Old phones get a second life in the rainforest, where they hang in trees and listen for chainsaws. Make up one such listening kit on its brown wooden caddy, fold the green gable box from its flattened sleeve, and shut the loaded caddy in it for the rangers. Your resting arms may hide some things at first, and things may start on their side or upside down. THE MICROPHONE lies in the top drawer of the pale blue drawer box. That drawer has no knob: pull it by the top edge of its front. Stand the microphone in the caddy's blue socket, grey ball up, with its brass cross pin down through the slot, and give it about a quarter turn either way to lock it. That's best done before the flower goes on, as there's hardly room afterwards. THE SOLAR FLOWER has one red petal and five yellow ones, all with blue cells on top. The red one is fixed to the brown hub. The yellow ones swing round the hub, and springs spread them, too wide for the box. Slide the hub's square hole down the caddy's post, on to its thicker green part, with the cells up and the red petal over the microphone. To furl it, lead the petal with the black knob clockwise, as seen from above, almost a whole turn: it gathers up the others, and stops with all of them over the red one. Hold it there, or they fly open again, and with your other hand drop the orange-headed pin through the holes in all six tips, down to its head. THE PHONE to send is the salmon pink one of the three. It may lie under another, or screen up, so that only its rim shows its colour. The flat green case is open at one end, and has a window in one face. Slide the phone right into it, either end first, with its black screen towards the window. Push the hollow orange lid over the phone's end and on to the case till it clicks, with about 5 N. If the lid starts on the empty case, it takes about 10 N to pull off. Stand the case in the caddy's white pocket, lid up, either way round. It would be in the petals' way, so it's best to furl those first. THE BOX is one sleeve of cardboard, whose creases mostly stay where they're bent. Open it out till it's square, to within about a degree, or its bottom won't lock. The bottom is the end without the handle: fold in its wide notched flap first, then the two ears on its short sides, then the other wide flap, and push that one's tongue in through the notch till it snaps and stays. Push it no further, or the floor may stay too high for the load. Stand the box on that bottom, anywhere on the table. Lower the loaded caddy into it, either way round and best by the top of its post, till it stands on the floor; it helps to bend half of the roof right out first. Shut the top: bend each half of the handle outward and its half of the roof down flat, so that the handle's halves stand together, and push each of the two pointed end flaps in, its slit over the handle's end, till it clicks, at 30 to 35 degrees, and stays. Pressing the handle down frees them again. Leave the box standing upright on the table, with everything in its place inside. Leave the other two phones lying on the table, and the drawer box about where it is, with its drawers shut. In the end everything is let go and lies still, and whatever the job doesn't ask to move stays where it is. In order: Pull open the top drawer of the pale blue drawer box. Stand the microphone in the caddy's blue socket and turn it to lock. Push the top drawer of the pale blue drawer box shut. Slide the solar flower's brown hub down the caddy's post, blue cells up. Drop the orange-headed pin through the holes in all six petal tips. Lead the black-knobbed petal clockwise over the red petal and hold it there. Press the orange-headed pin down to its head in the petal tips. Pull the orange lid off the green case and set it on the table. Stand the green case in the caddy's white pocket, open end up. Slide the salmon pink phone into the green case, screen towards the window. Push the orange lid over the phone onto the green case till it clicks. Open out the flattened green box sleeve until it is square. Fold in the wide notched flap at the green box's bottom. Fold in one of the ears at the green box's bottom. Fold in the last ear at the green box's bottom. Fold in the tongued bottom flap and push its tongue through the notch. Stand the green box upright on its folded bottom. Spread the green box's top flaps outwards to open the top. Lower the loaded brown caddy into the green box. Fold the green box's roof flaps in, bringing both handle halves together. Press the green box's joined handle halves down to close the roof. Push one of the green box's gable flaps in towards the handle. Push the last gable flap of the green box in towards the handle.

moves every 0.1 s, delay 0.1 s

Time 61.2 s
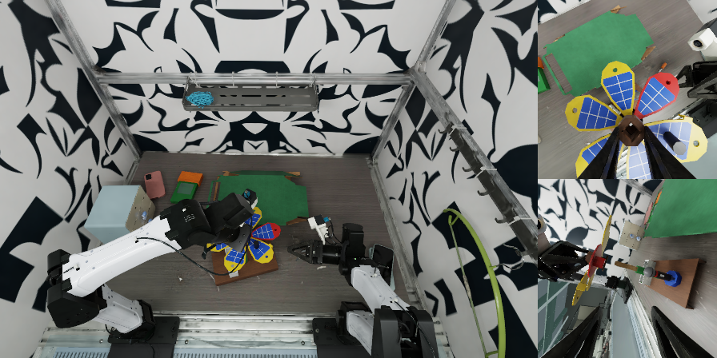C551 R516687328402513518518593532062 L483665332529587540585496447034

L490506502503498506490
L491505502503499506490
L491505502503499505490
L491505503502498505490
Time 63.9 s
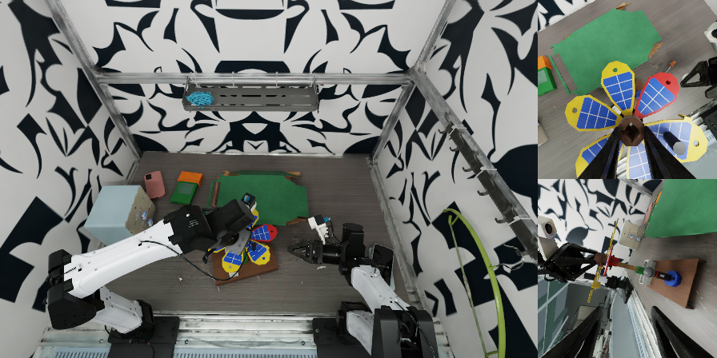C551 R516687328402513518518593532062 L481669333525586544585502448034

hold
L499501501
L499502502
L499502502
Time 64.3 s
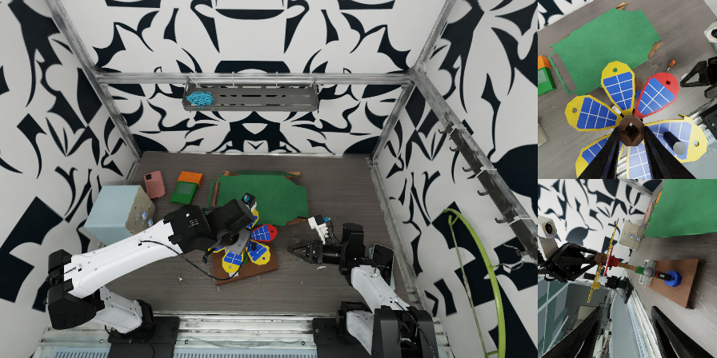C551 R516687328402513518518593532062 L481669333525587544585502448034

hold
L499502500
L499502499
L499504499
L499505500
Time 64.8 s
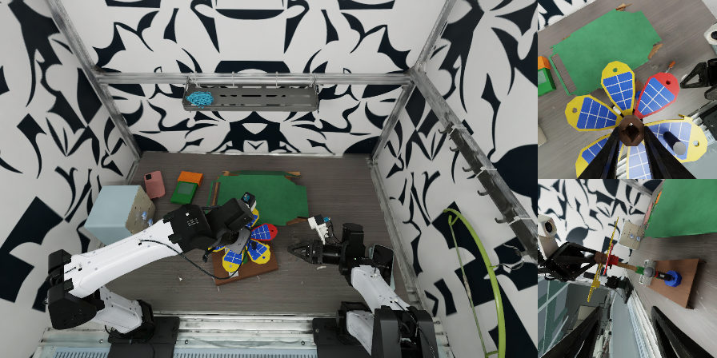C551 R516687328402513518518593532062 L481670334525586544585502448034

L499506500
L500505500
L500504500
L500504500
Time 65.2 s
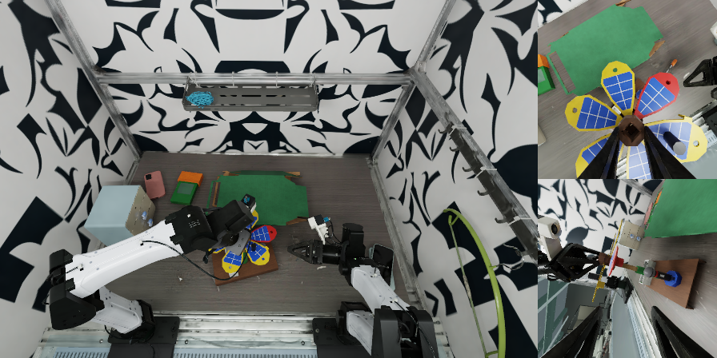C551 R516687328402513518518593532062 L480672334524587543585502448034

L501506501
L501509501
L501508501
L502508501
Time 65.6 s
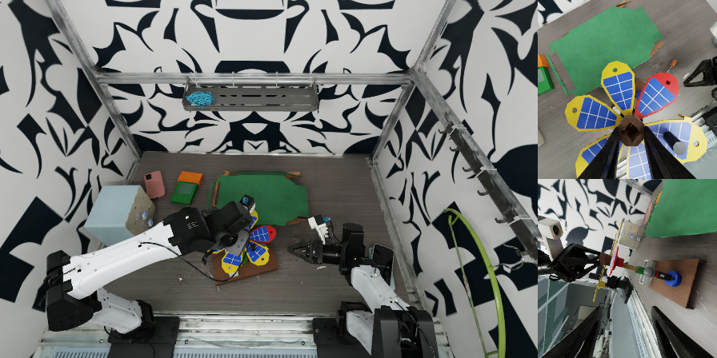C551 R516687328402513518518593532062 L480672334525586544585502448034

L503504501
L502503501
L502503501
L502503501
L502502501
L502502501
L502502501
L502502501
L502502501
L502502501
L502501501
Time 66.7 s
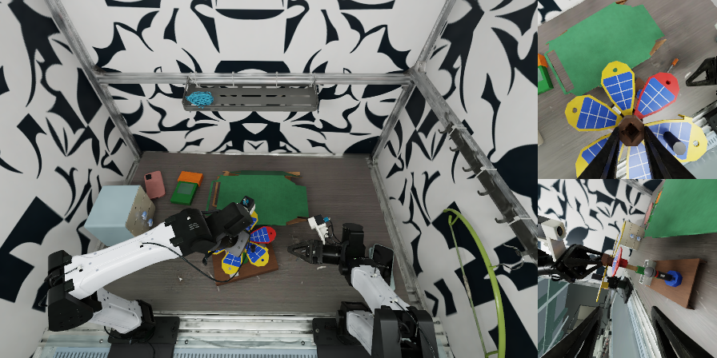C551 R516687328402513518518593532062 L480674334525587543585502448034

hold
hold
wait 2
L500508500
L500517500
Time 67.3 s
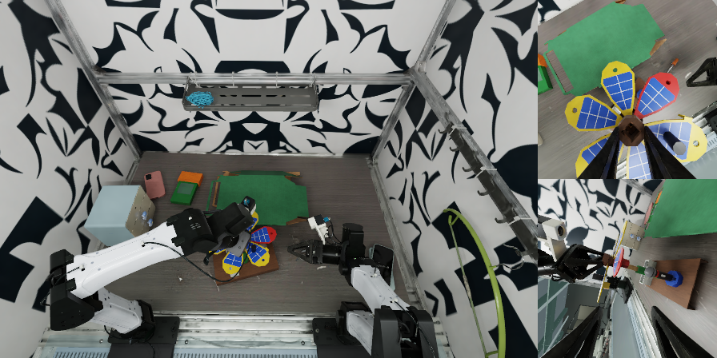C551 R516687328402513518518593532062 L480674334525587543585502448034

L500525500
L500524501
L500514501
L500511500
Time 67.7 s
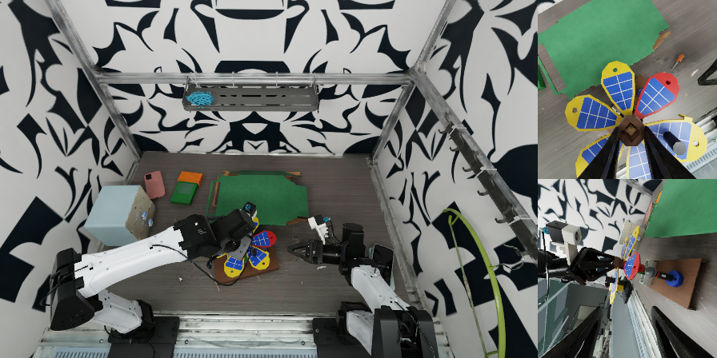C551 R516687328402513518518593532062 L481682334524587543585502448034

L499511500
L499511500
L498509500
L498505500
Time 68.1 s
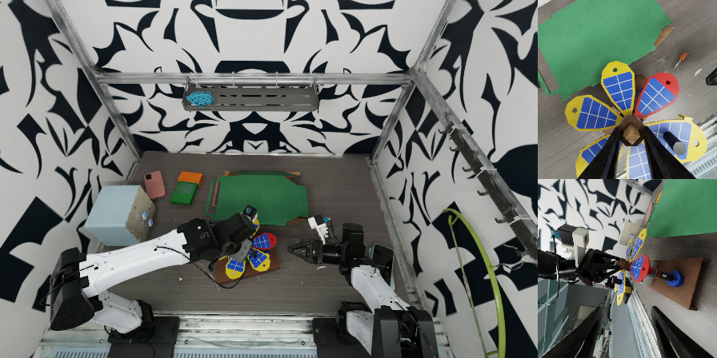C551 R516687328402513518518593532062 L481686334525587543585502448034

L498505500
L498506500
L498508499
L498508499
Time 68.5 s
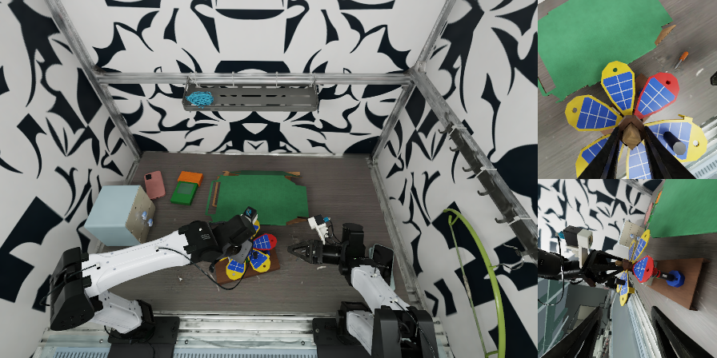C551 R516687328402513518518593532062 L481688334525586544585502448034

L497505499
L497502499
L496502499
L496502499
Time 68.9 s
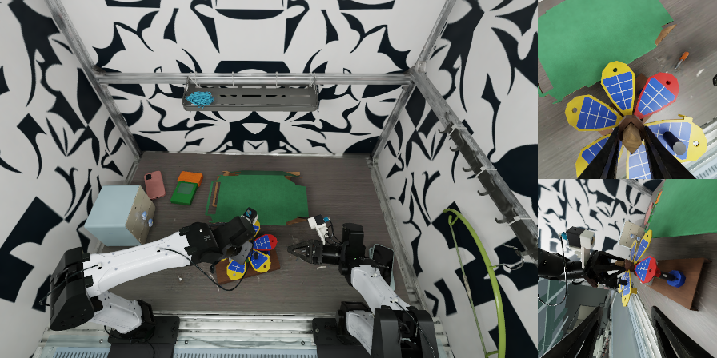C551 R516687328402513518518593532062 L482689334526586544585501448034

L496502499
L496502499
L496502499
L496502499
L497502499
L497502499
L497502499
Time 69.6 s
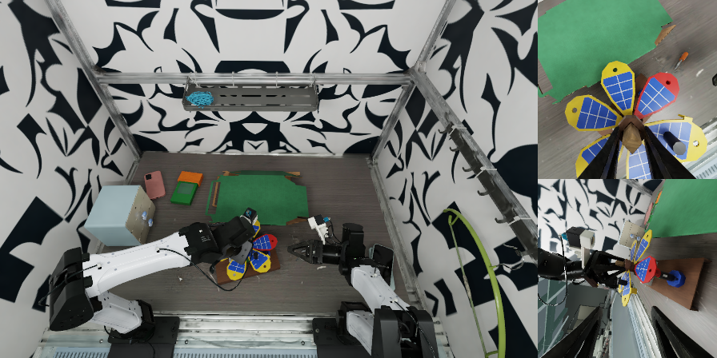C551 R516687328402513518518593532062 L482689334526586544585501448034

L497502499
L497502499
R503505506494505498472 L497502499500500501514
R506510511488509495472 L497502499500500501514
R509514516483513492485 L497502499500500501513
R511518519480515489500 L500498499
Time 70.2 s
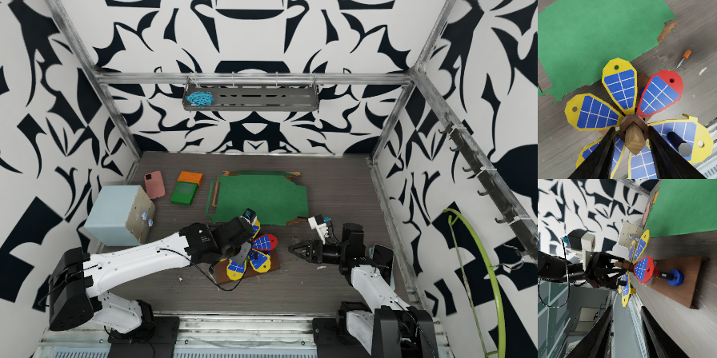C551 R516687329403515519520594527035 L480691334525587543585502448045

R512522519478516487500 L499483494
R513526516476516486500 L496470488
R514528514475517486500 L494461484499496498488
R515529512475517486500 L495455483497491496487
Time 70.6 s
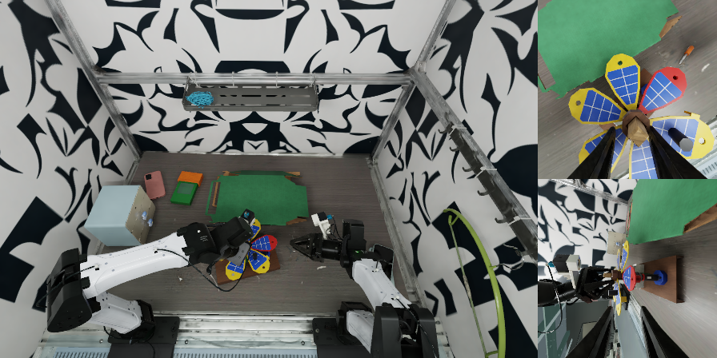C551 R519690335408528527531595508035 L479688333524587543585502448044

R516529511475516485500 L496465486493484495492
R517528511475516485500 L495477488489479495500
R517527509475515485500 L495486489487477496500
R518527506475515485500 L498491488485476496500
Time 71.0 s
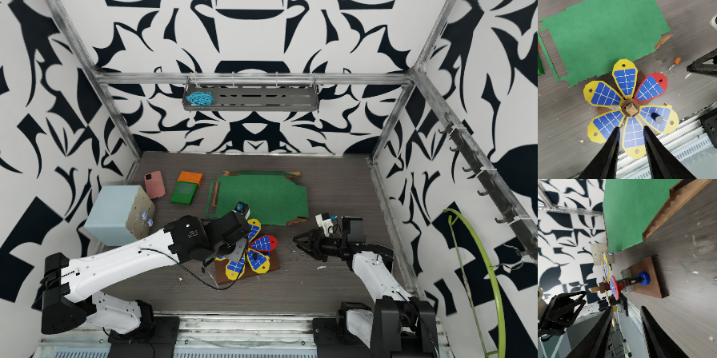C551 R523696339416544532541590484035 L478677330524588542591495459034

R518527504475515484500 L501493487485476496500
R519526503475515484500 L502493487485475495500
R519526501475515484500 L502493487485475495500
R519526499475515484500 L503493487484475495500
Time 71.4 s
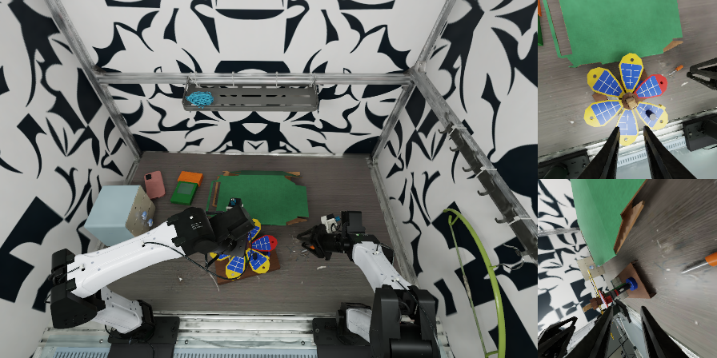C551 R527700342426560531547579461035 L478674328518592535598487482034

R519525498475514483500 L503494487484475495500
R520523497475514483500 L504496488484475495500
R520522497476514483500 L504498488484475496500
R521522495476515483500 L504499490484474497500
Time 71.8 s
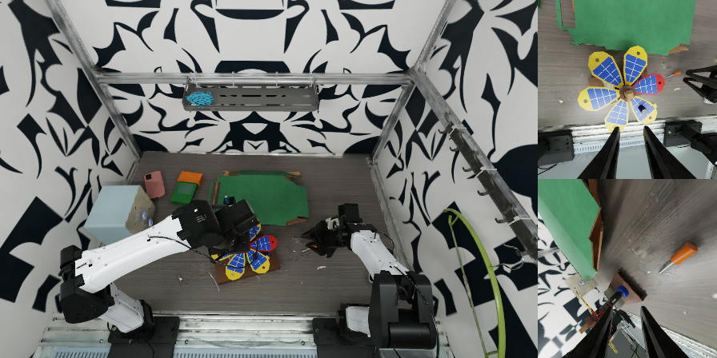C551 R531705344438574526550563440035 L480671325516595527598481505034

R520522494475515483500 L505501492484474497500
R521522495475515483500 L505502493484474497500
R521521495475514482500 L505504494484474497500
R521521495476514482500 L506505494484474498500
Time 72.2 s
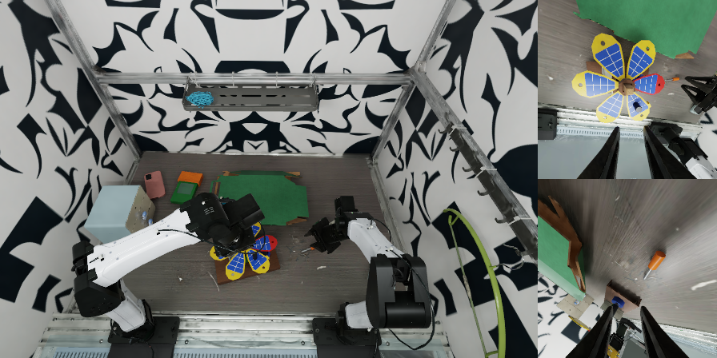C551 R536709347450585517547543423035 L482671325515597518593480530034

R521521494476514482500 L507506495484474498500
R521521494475514482500 L508507496484474498500
R521521494475514482500 L508508497484475498500
R519520494477513483500 L508508497485477498500
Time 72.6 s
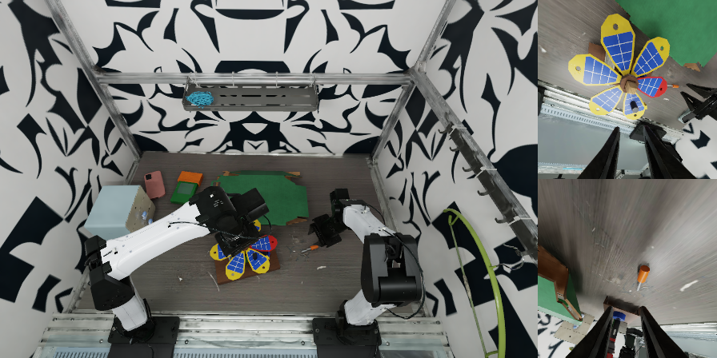C551 R540714350463593506541522411035 L484673325515599509583483554034

R516518490480510485500 L507507496487481499500
R513513486485507488500 L508507496487481499500
R510508485489504491500 L508506497488482499500
R508505484491502493500 L507506498488482500500
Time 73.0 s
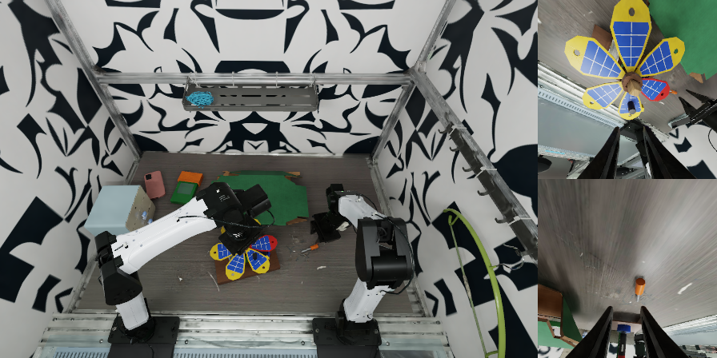C551 R543717352471596497534507406035 L486675326516599501571488569034

R507504486493501494500 L507507499488483500500
R506504487493500494500 L507507498488483500500
R506505487493500494500 L507507498488483500500
R505504488494500495500 L505505497490487500500
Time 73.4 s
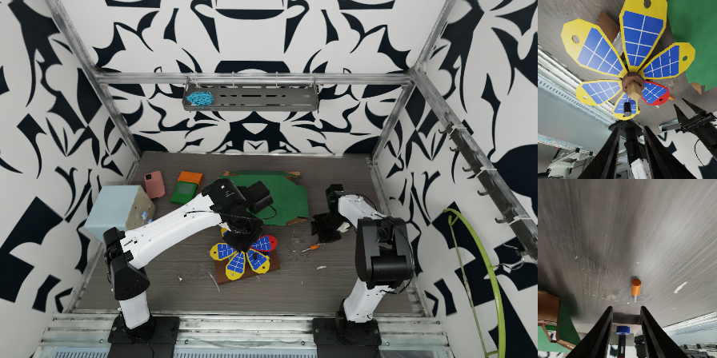C551 R543718351473596494533504406035 L488677327517599496559493580034

R504503492496500497500 L504502497492491500500
R502502495 L503501496494495500500
R501501497 L502501496495497501500
L502501495496497501500
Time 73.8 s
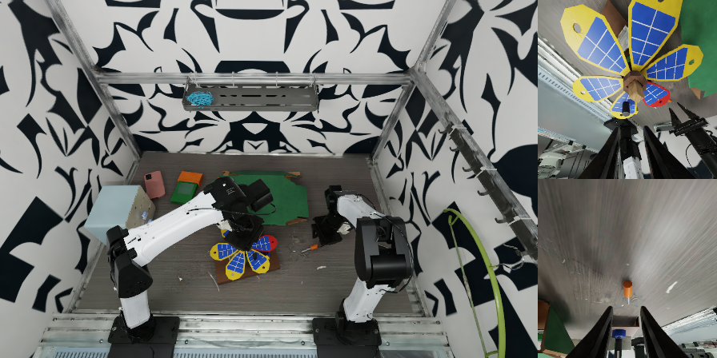C551 R544718348476597491533499405035 L489677328518598493553496585034

L501501496496497501500
L500502496497498501500
L500501497
L500501498
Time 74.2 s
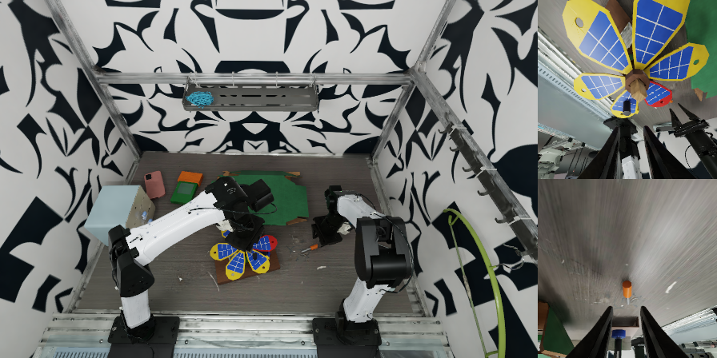C551 R544718348476597490533499405035 L489678327518598491551499586034

hold
hold
hold
R500509500500498501500 L502511497
R501517500500496501500 L503521494
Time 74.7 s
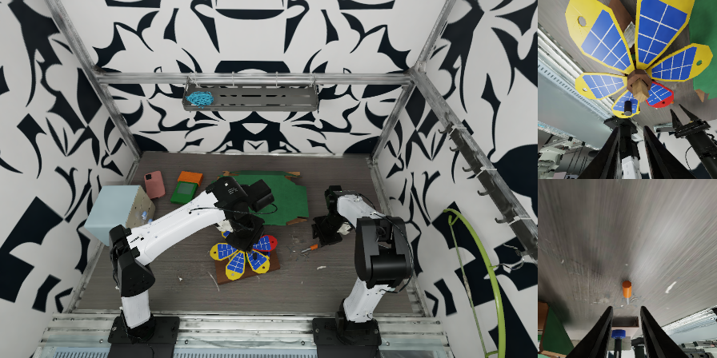C551 R544718348476597490533498405035 L489678327517598490551500586034

R500522500500496501500 L504530493
R498524502 L507528495
R498517504503498500500 L509516498503500496500
R497512506503499500500 L509507501504500495500
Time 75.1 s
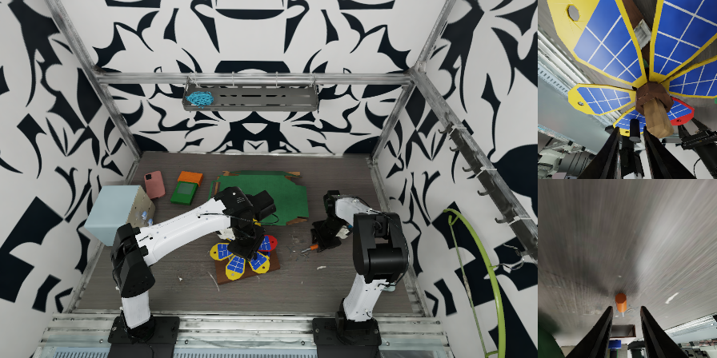C551 R545725346477596487535495406035 L489688324513598487551505586034

R497506506503499501500 L507500501504500495500
R498504506 L504497500503501496500
R499503504502500501495 L502496499503501497495
R499502503502500500495 L501495499502501497495
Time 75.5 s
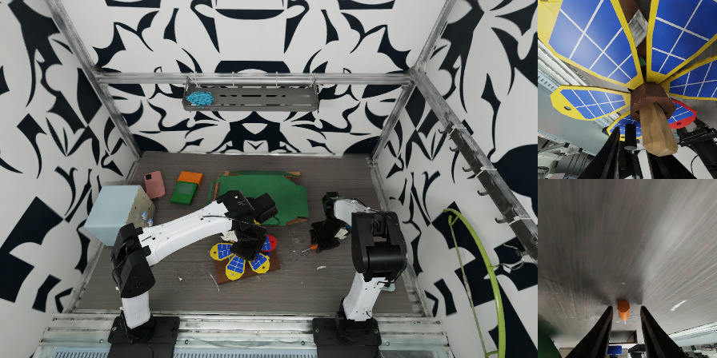C551 R544727347476596488535497406034 L490690325515598488550503586033

R499502502501500500492 L500495499502501498492
R499501503501499500492 L500495498502501498492
R499500502501499500492 L500495498502501498492
R499500502501500500492 L500496499502501498492
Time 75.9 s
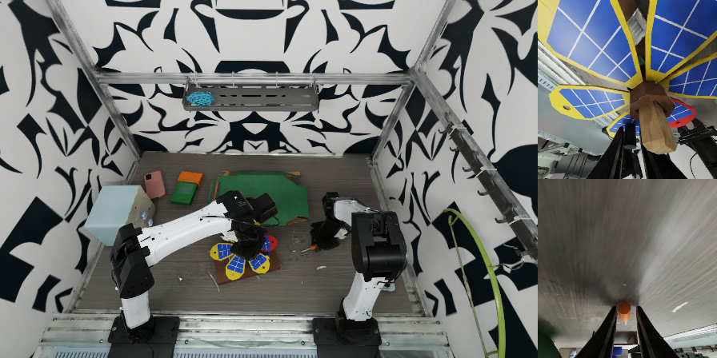C551 R544727347476597489535498406023 L491690325516598489551502586023

R500500502501500500492 L500498501501500499492
R500500501500500500492 L500500501501500500492
R500500500500500500493 L499502501500500501493
R500500500500500500494 L499502501500500501494
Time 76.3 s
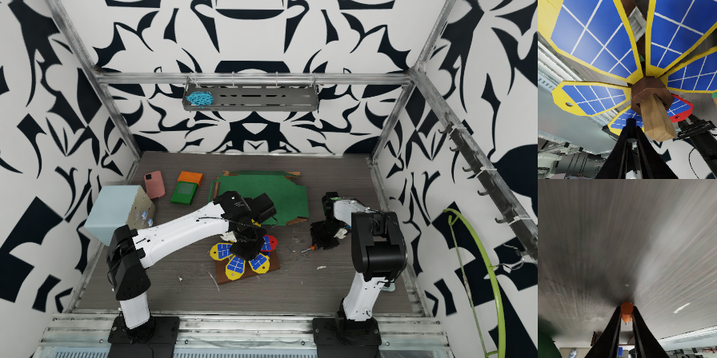C551 R544727347476597489536498407013 L491689324518598490551500586014

R500500500500500500495 L499501501500500500495
R500500500500500500495 L500501500500500500495
R500500500500500500506 L500501500500500500506
hold
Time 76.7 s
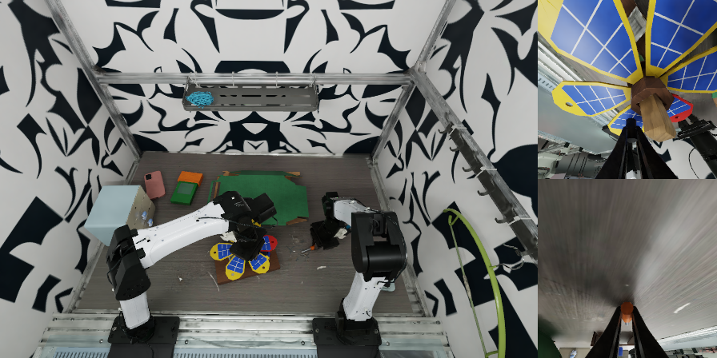C551 R544727347476597489536498407013 L491689324518598490551500586014

L497501498
L495501496
L492501493
L490501492
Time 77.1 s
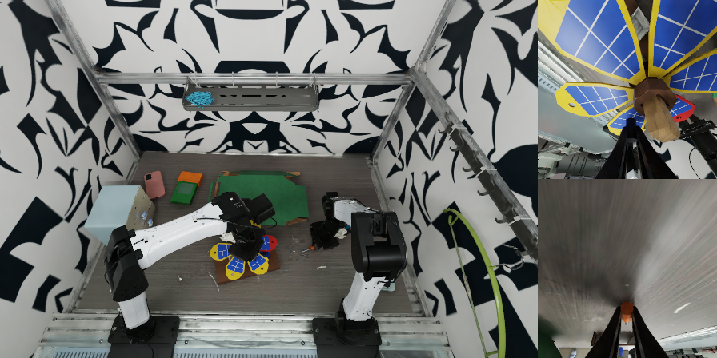C551 R544727347476597489536498407013 L490689324518598490551500586014

L487501492
L484501491
L480501493
L477501495
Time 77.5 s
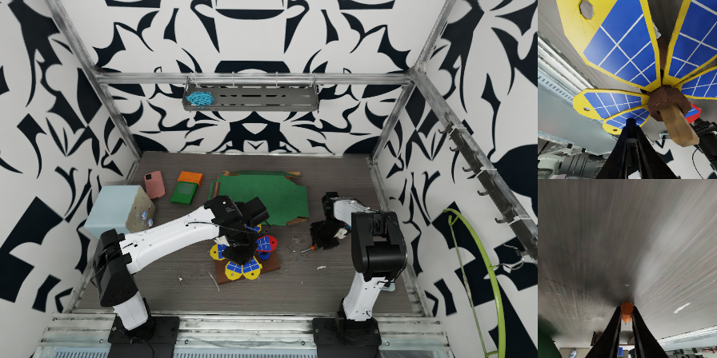C551 R544727347476597489536498407013 L485689321518598491551499586014

L476501498
L475500501
L475500505
L475500508
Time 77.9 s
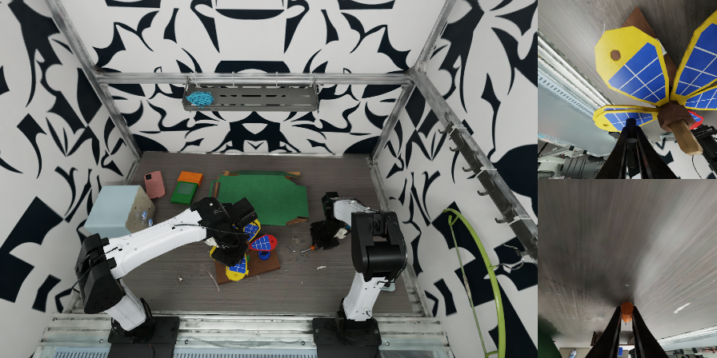C551 R544727347476597489536498407013 L478689321518598491550498587014

L476500512
L478500514
L481500518
L484500520
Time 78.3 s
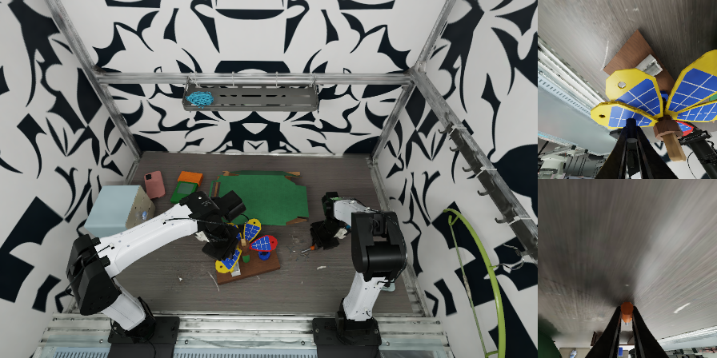C551 R544727347476597489536498407013 L472689326519598490549499587014

L488500522499503501500
L492500524499503502500
L496500525498503502500
L500500526499502501500
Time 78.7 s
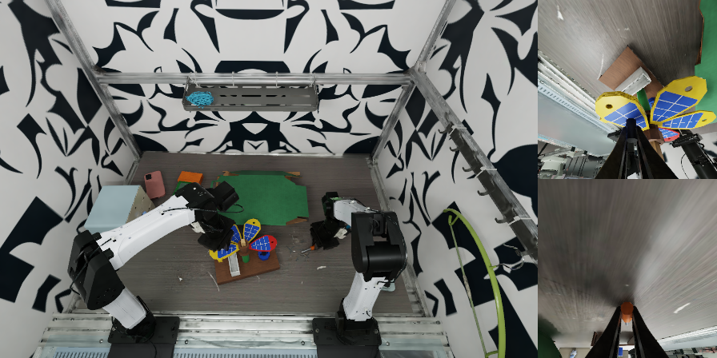C551 R544727348476597489536498407013 L468689333519598491550499587014

L504500526
L508500526
L512500525
L516501524
